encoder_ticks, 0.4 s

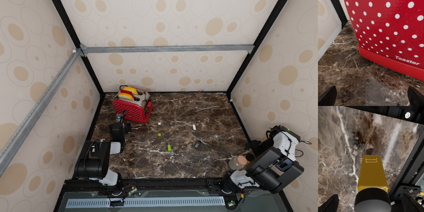R joints -51 81 60 -75 -1 27, 132 -463 105, -4 9 -100, -98 -20 2, 84. L joints -1 89 23 42 -14 3, 384 337 75, 88 23 -41, 18 -97 -15, 94. Camera -107 72 873, 63 -1 -78, -2 -100 0
1467,2965,2735,1195,2032,2356,84,2034,3066,2305,2522,1885,2079,94

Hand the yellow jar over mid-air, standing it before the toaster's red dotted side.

1466,2959,2670,1275,2029,2375,84,2034,3066,2305,2522,1885,2079,94
